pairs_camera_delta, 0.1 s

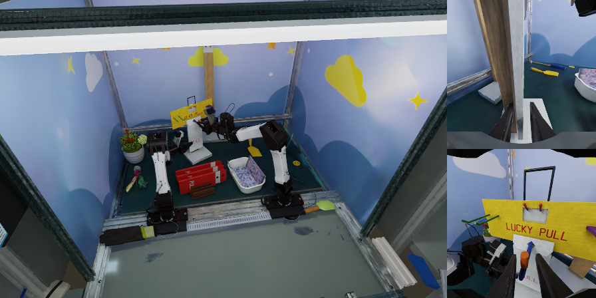R -130 -156 1423, -83 -34 44, 56 -52 64, 32. L -210 -42 1545, 80 -38 47, 61 52 -61, 26. Camera 1051, 0 -78 -62

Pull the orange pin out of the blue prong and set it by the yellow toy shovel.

R: position x=-2 y=+2 z=-1 rotation rx=-0.4 ry=-0.3 rz=-0.1 grip=-1 | L: position x=+0 y=+1 z=+3 rotation rx=-1.0 ry=-0.2 rz=-0.3 grip=-1
